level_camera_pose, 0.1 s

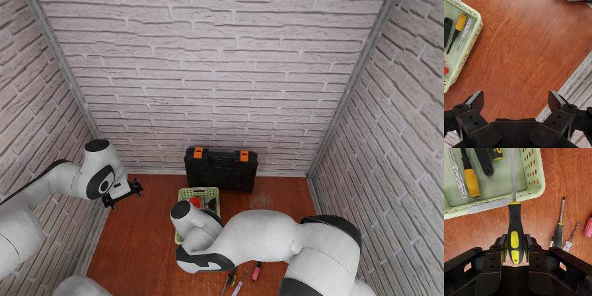R -66 1004 379, 17 99 1, 97 -17 -16, 22. L -370 843 497, 0 100 0, -83 0 -56, 85. Camera 1157, 1 73 69, 100 -1 0
R483751345517599501597483484022 L408711374500600500417500444085

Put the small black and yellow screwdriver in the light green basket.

R484754358521598498597479489000
